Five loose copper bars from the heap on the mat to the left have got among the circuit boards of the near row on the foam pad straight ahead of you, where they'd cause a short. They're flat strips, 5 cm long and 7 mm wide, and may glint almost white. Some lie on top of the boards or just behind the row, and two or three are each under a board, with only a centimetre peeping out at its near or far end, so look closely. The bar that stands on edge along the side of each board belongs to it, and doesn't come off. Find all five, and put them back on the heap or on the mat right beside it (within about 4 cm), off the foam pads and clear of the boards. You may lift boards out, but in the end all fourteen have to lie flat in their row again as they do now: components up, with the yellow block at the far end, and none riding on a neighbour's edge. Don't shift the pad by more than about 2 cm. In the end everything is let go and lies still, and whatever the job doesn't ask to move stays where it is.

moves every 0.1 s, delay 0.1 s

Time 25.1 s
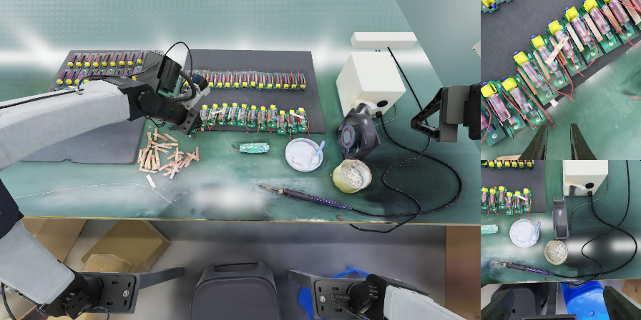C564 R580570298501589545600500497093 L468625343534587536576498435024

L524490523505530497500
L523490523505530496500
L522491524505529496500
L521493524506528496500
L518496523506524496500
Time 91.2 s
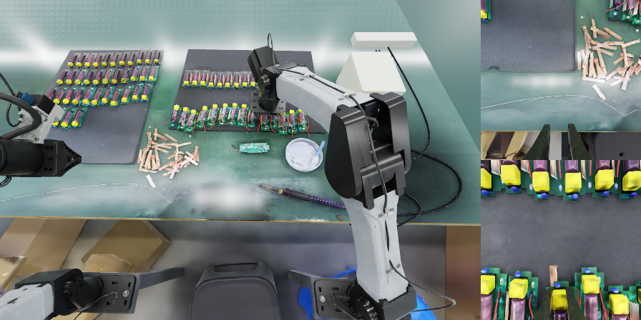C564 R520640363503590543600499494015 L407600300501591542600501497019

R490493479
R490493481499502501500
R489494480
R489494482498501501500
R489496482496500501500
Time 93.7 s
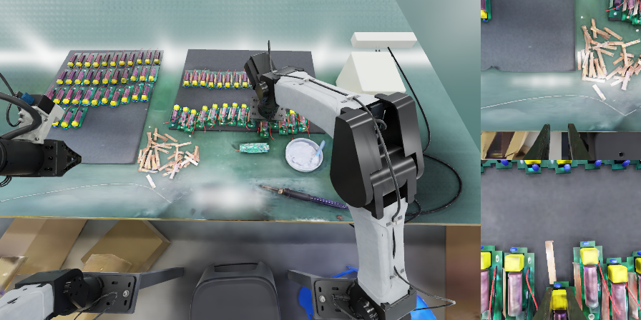C564 R519640356506591540599498490015 L407600300501591542600501497019

R491488498
R494488501503499502500
R495488501503499502500
R495488502503499502500
R497488505503500502500
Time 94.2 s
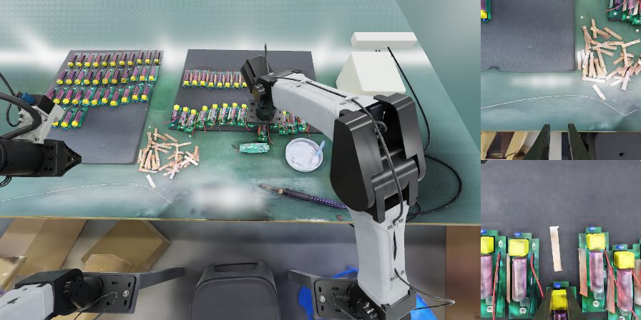C564 R518640353505592538600498491015 L407600300501591542600501497019

R500489506503501501500
R502489507503501500500
R503489507504501500500
R503490507503501500500
R503491506503501500500
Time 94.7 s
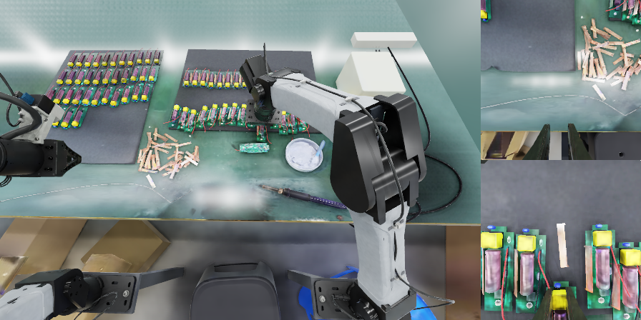C564 R516639352504592538600499492015 L407600300501591542600501497019

R503495506
R502497504
R501498504
R501498504
R501499503
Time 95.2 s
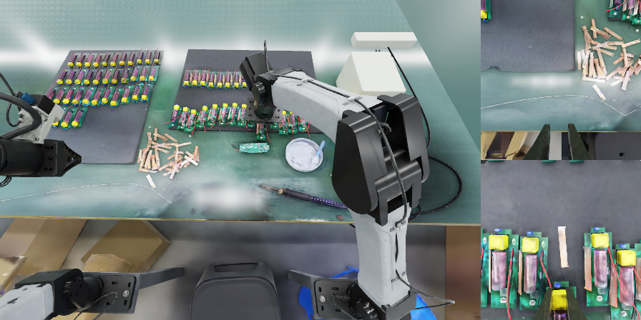C564 R516637353503592539600500492015 L407600300501591542600501497019

hold
hold
R501502500
R501502499
R503503501
R506504501
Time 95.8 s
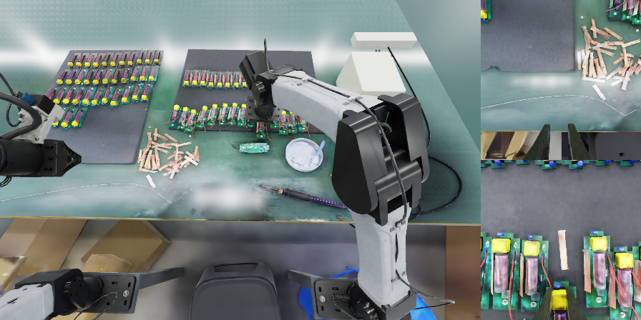C564 R516637354504591541600500492015 L407600300501591542600501497019

R508504502
R508507501
R507509500
R505512498
R505514496497499499500
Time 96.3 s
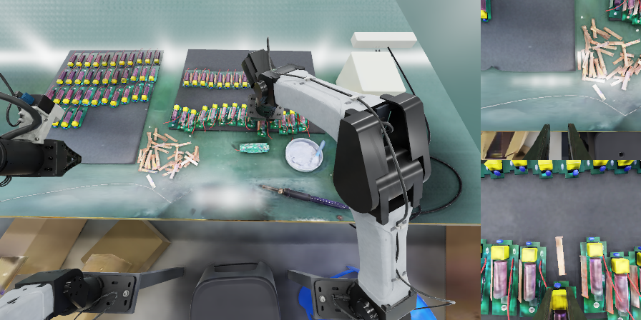C564 R517636356503590543600501491015 L407600300501591542600501497019

R505515495496499498500
R506516493496499498500
R506515494496499498514
R506516493496499498509
R506516493496499498500
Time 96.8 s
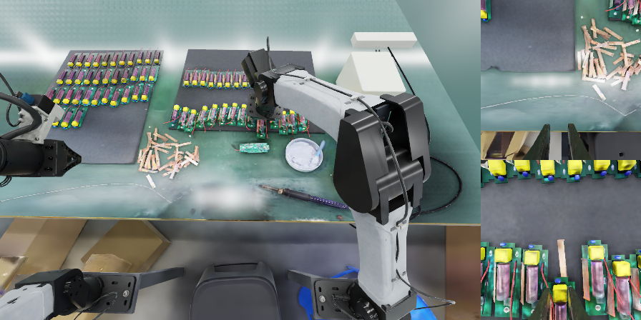C564 R517636356503590544600502491023 L407600300501591542600501497019

R506516493495499498500
R505513494496499498500
R504511495497499499500
R502511495497500499500
R500508497
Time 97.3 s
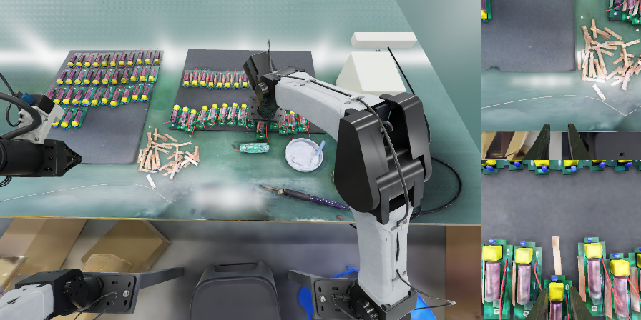C564 R518638355504591542600500491024 L407600300501591542600501497019

R499504499
R499504499
R499504499
R499504499
R499504500
R499504500
R499503500
R499503500
R499503500
R500503499
R500503499
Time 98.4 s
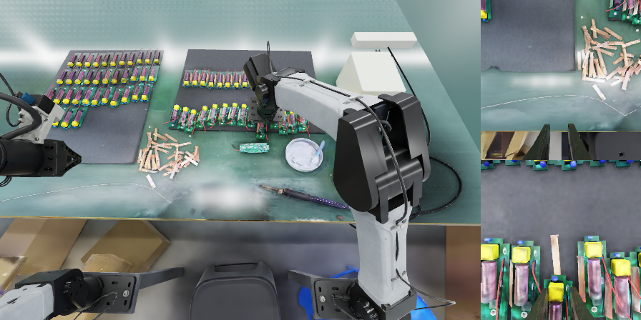C564 R518639355504591541600499491024 L407600300501591542600501497019

R500503499
R500502499
R500502499
R500502499
R500502499
R500502499
R500502499
R500502499
R500502499
R500502499
R500502499
R500502499
R500502499
R499497499
R499492500501499501500
R498488500
R498483500503499501500
R499480505503499501500
R500478510503498501500
R500478517503497501500
R499480524504496501500
R500480527504496501495
R500478527505496501495
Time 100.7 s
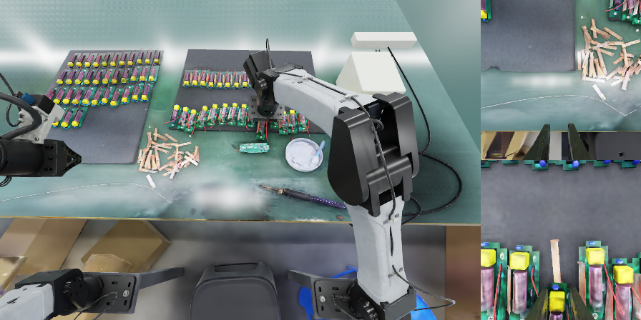C564 R519640357504593538600498493023 L407600300501591542600501497019

R501479526505496501500
R501479524505496501500
R500477519505497501500
R499475518506497501500
R499475519506497501500
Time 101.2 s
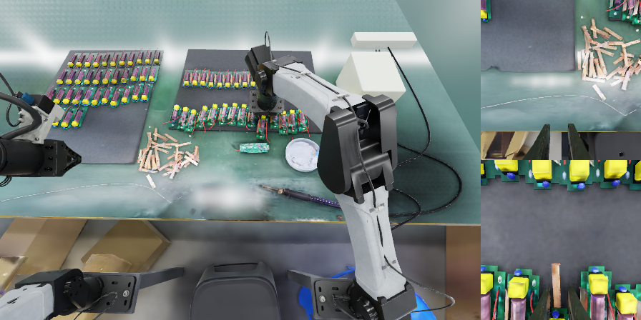C564 R519641362504593536600497496020 L407600300501591542600501497019

R500476518505497501500
R501477518505497501500
R501476519506497502500
R501476518506498502500
R501476514506498501500
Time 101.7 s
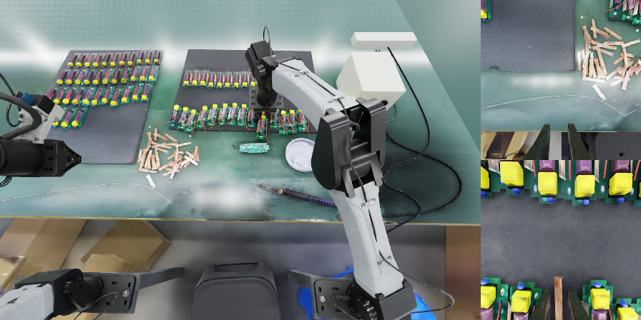C564 R519641366503594535600497498020 L407600300501591542600501497019

R501476512506499501500
R500476510506499501500
R500476510506499501500
R501476510506499501500
R501476510506499501500
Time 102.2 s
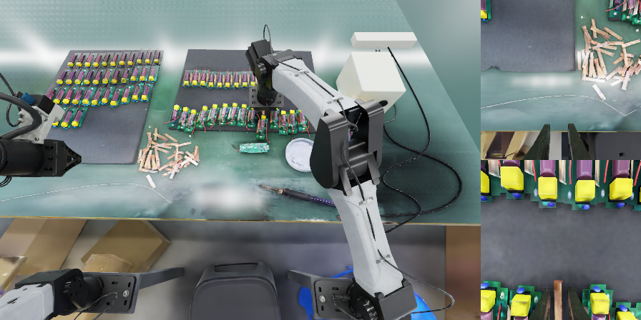C564 R519641367503594535600497499020 L407600300501591542600501497019

R501479508505499501500
R501482506504500501500
R500485504504500501500
R499486503503500501500
R499487502
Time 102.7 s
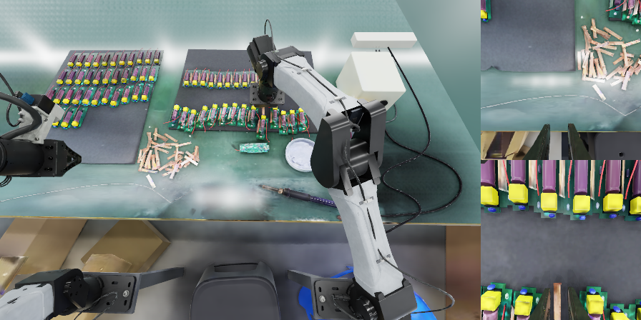C564 R519639369502593538600498499020 L407600300501591542600501497019

R500488501
R500488501
R500490501
R500495500
hold
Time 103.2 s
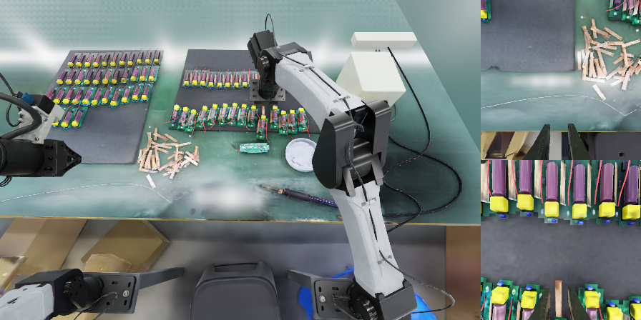C564 R519635369501592540600499499020 L407600300501591542600501497019

R500504499
R500504499
R500504499
R500504499
R501504499
R500504499
R500504499
R500504499
R500504499
R499509498
R498513497499501500500
R498515496
R497510497500502500500
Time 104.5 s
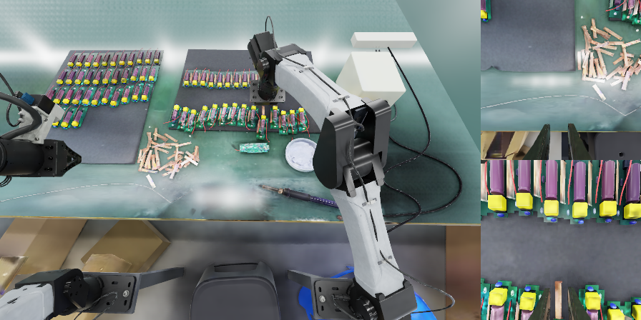C564 R519637369501592540600499499020 L407600300501591542600501497019

R497508498
R498507499
R498506499
R498505499
R498505499
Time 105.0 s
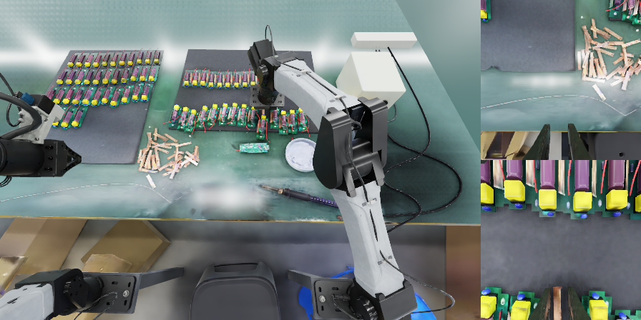C564 R519641369502592539600499499020 L407600300501591542600501497019

R499504499
R499504498
R499504498
R498504498
R498504498
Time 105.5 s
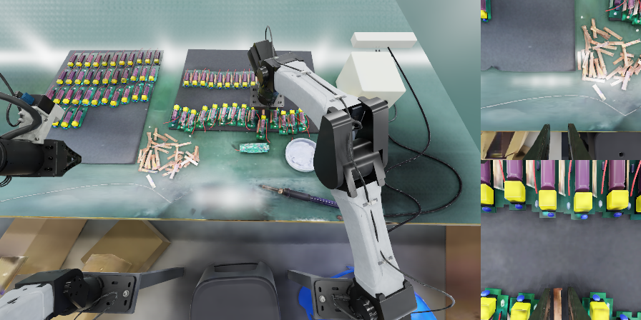C564 R519641369501592540600499498020 L407600300501591542600501497019

R499504498
R499504499
R499503499
R499503499
R500503499
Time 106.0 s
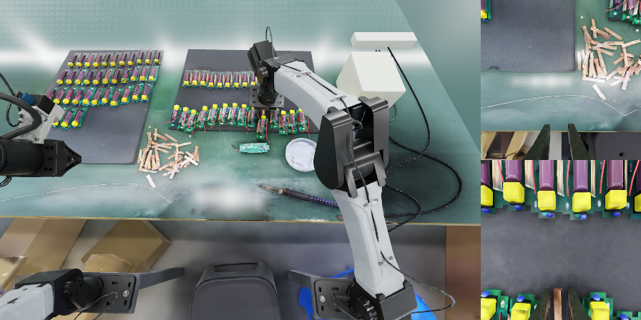C564 R519641369502591540600499497020 L407600300501591542600501497019

R499503499
R499503499
R499503499
R499503499
R499503499
R499503499
R499503499
R499503499
R499503499
R499503499
R499503499
R499503499
R499503499
R500503499
R500502499
R499504499
R499506499
R500505499
R500505499
R500506499
R500506499
R500505499
R500505499
R500505499
R500505499
R500505499499500500487
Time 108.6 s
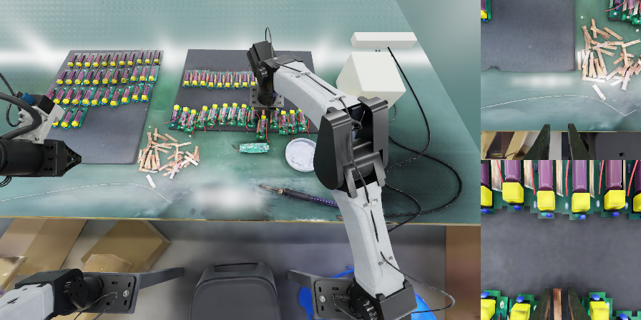C564 R519641369503591541600498497019 L407600300501591542600501497019

R500505499499500500487
R502505499
R504505500
R504505500
R503505499
R501502501500500500507
R501499503
R501496504502500500500
R500492507503500500500
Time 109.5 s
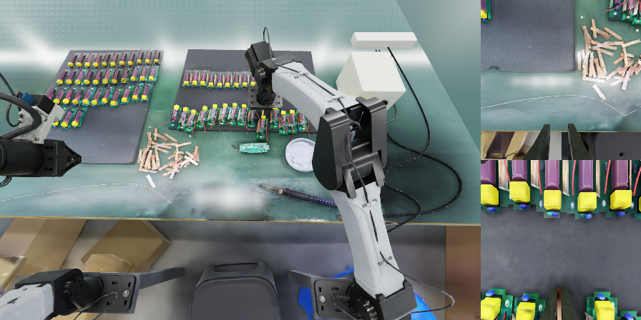C564 R518641369502591541600499498006 L407600300501591542600501497019

R500486508505500500500
R500480510507500500500
R501470511510500499500
R501461510511500499500
R502462508510500499500
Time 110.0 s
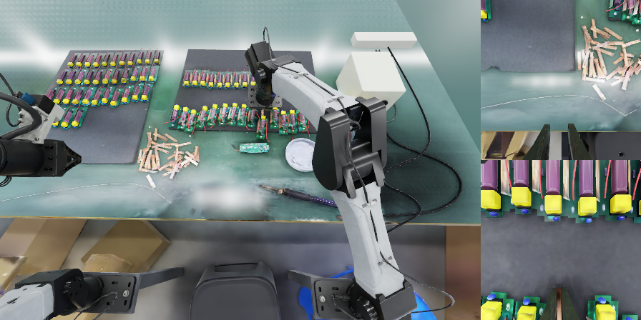C564 R518641370502590543600499497006 L407600300501591542600501497019

R503462508509500499500
R503462508509500499500
R503462508509500499500
R503462508509500499500
R503463508508500499500
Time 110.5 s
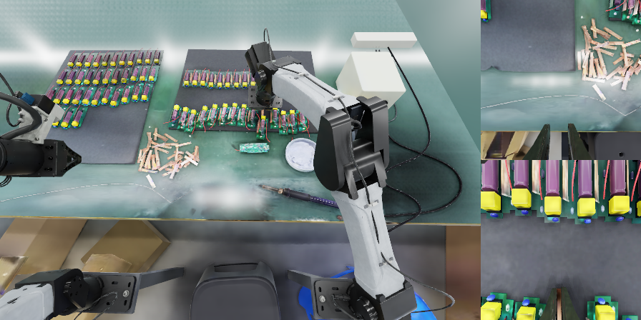C564 R518641370502590544600499497006 L407600300501591542600501497019

R501464508508500500500
R499467507507500501500
R498475505505500502500
R498488503503500502500
R498498502
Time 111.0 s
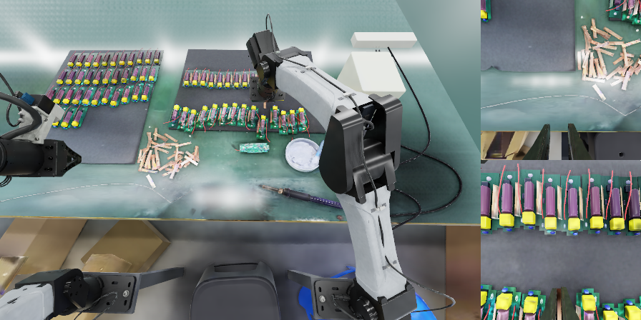C564 R519632372504586550600498497006 L407600300501591542600501497019

R498503500
R498503499
R499503499
R499503500
R499503500
R498503499
R498503499
R499503500
R499503500
R499503500
R499503500
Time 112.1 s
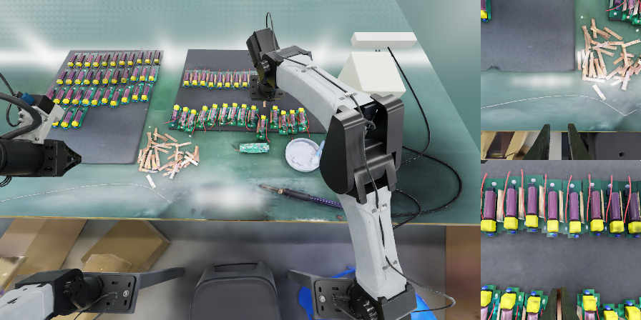C564 R519631372503586551600498497006 L407600300501591542600501497019

R500502500
R500503500
R500502500
R494494496
R489485492499499499500
R476483486500494499500
R464483482501489500500
R461485477500486500500
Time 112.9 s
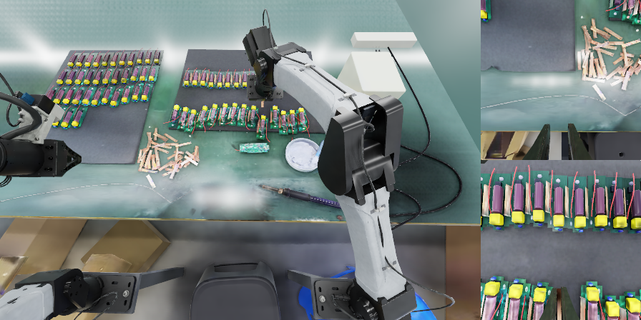C564 R515630369502587549600498500006 L407600300501591542600501497019

R461485474500484500500
R463485474501483500500
R463486474501482500500
R462488473500481499500
R461490472499480499500
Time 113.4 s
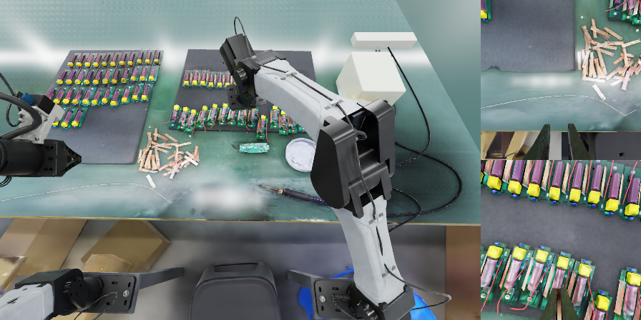C564 R499628360492588547598498519006 L407600300501591542600501497019

R462490472500480499500
R462490471499480499500
R462489470500480499500
R462489471500480500500
R462488471500480500500
